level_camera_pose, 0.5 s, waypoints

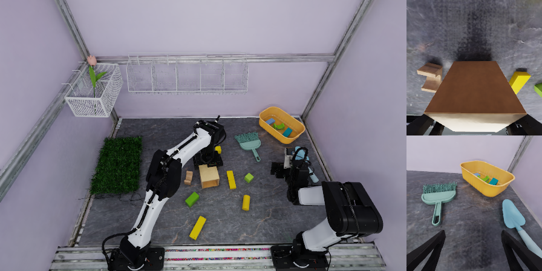R 379 809 514, 7 42 90, 100 -7 -4, 92. L 21 812 470, 3 99 -12, 99 -1 17, 80. Camera 878, 0 77 64, 100 0 0
R595702379507542590600493496092 L505703367503599488599499517080

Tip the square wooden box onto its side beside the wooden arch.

L504705365502599484598501518066
